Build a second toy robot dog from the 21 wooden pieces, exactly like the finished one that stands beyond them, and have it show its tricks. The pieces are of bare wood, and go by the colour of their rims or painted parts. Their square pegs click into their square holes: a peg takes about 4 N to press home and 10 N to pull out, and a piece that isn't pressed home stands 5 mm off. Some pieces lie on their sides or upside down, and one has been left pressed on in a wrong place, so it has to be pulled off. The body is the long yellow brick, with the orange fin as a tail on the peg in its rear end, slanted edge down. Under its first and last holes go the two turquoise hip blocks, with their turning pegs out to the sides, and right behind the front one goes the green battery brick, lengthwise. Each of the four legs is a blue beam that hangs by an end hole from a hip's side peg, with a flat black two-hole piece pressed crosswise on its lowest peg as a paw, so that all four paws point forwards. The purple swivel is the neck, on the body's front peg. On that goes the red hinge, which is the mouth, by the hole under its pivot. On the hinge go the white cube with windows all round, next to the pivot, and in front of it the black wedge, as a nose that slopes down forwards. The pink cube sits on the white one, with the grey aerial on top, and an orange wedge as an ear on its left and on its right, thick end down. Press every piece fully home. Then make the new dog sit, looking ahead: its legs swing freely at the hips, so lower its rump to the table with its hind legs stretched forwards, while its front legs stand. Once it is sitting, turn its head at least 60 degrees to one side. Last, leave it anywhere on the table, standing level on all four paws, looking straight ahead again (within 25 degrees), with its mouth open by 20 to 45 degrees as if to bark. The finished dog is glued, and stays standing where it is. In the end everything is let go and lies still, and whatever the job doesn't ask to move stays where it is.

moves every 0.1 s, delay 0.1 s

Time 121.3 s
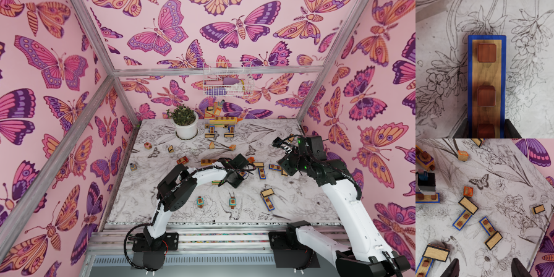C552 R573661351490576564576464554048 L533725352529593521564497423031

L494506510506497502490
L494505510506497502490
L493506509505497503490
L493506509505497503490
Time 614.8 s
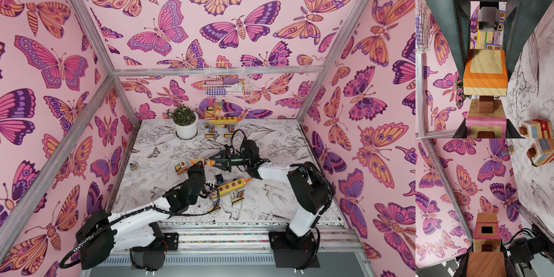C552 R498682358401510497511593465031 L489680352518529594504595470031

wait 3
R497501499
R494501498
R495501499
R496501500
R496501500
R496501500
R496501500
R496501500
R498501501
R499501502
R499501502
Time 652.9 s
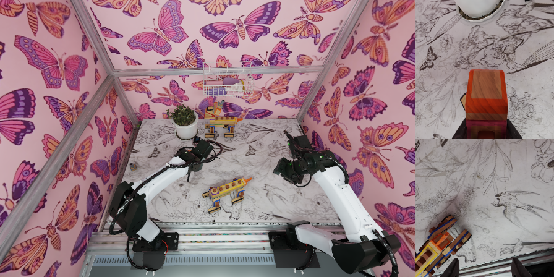C552 R576677339488596527585524453048 L471690368478579557595531494031

R512506494496502493500 L478527493474466477490
R509507494495502495500 L480526494474467478490
R507507495495501496500 L481523495477471480490
R506507495496501497500 L483521497480475483490
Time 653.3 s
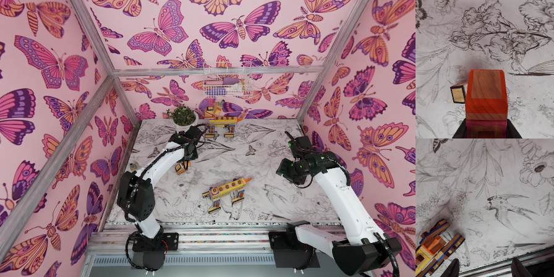C552 R579676338493596527585520452048 L464694373486593535597505525031

R505506495496501497500 L486525494484483490490
R505507495496501497500 L490529493488490495490
R504506496496501497500 L492529487489496500490
R503506497496501498500 L493528485490499502490
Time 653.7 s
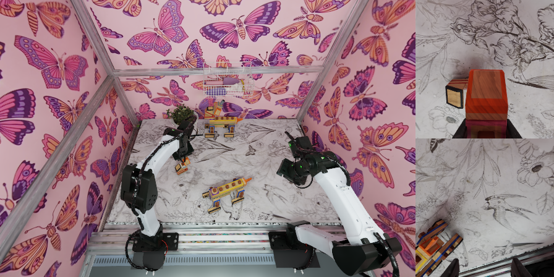C552 R579677338494596527586518452048 L461698376494596526590494543031

R502505498497501499500 L491525484490500504490
R501504499 L491522485490500504490
R500503499 L491519486491500504490
R500502499 L491518486491500504490
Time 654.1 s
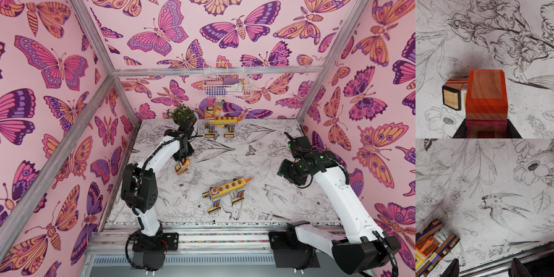C552 R580677337496597525586516451048 L461700376495597525590494543031

R500502499 L491518485491500504490
R500502499 L490518485491500504490
L491516486491500504490
L493510489493501503490
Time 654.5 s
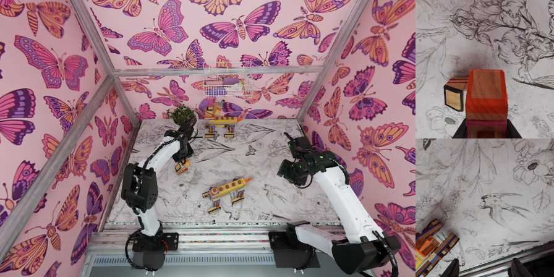C552 R580678337496597524586516451048 L460703374494597521590496544031

L496504493496501502490
L498500496
L499499498
hold
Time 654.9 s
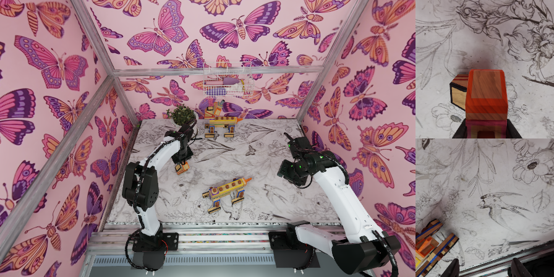C552 R580678337496597524586516451048 L459705372492598517590499544031

hold
hold
hold
L499500502
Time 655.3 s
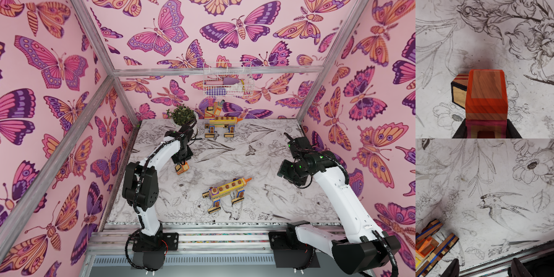C552 R580678337496597524586516451048 L459705372492598517590500544031

L498501503
L498502504
L498502504
L499502503
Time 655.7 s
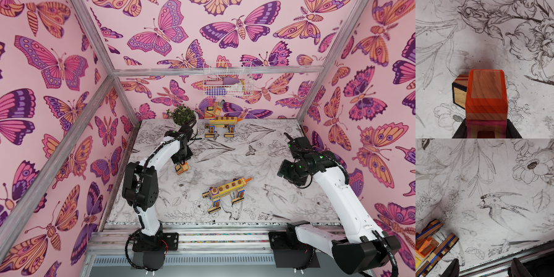C552 R580678337496597524586516451048 L458705372492598517590500543031

L500502502
L500502502
L500502502
L500502502
L500502502
L500502502
L500502502
hold
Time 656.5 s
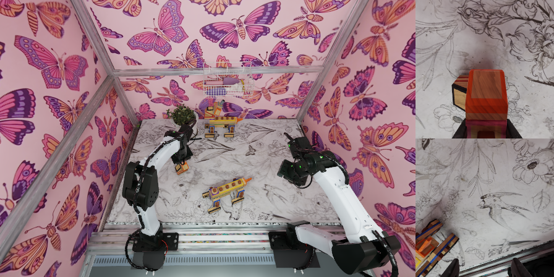C552 R580678337496597524586516451048 L458705372492598517590500543031

hold
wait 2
L500502500
L500505500499500501490
L500507500
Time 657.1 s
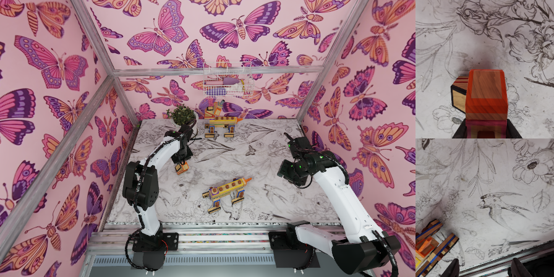C552 R580678337496597524586516451048 L458706373492598517590500543031

L500508500498500501490
L500505500
L500502500
hold
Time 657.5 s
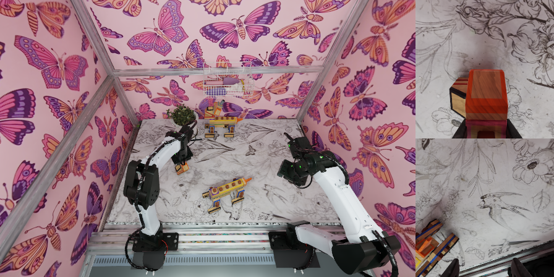C552 R580678337496597524586516451048 L458708373491598516590501543031

hold
L500510494495500501490
L499519489490500501490
L499523485488500501490
L499524482487500501490
L499524481488500500490
L499524482488500500490
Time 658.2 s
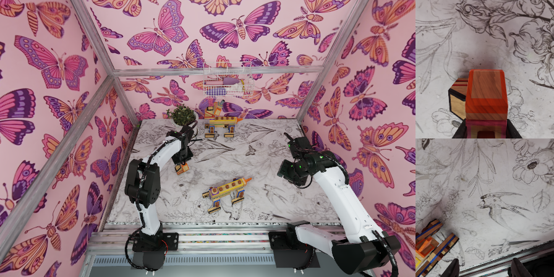C552 R580678337496597524586516451048 L458709373490599514590503543031

L499524481488500500490
L499524481488500500490
L500512492495500500490
L501501503502500499490
L501501503
L501502502
L500502501501500499519
L500502501501500499519
L500502501501500499517
hold
L502499500
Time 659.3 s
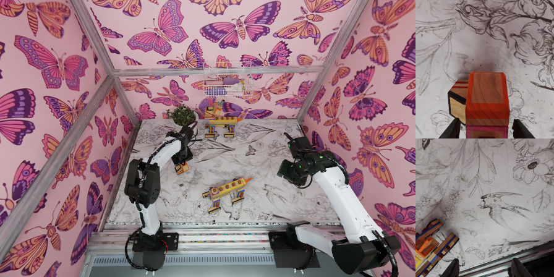C552 R580678337496597524586516451048 L458710373490599514590502544048

L501499499
L501499499
L501498499
L501498499
L501498499
L501498499
L501498500
L501498500
L501498500
L501498501
L501498501
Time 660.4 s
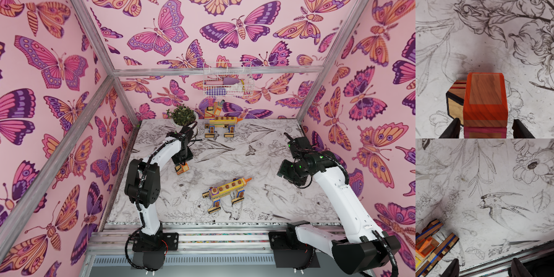C552 R580678337496597524586516451048 L458710373491599514590502544048

L501498501
L500498501
L500498501
L499490495499500500500
L499481490497501501500
L497464494500502500505
L497448501504504499505
L480440515513505497500
L462440525520506496500
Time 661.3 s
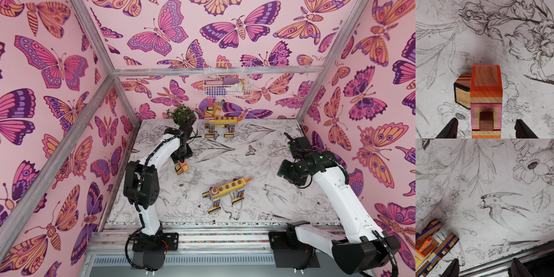C552 R580678337496597524586516451048 L458700374492598517591500541052

L440452526522505499500
L433461528522506502500
L432478524519507505500
L431490521515507507500
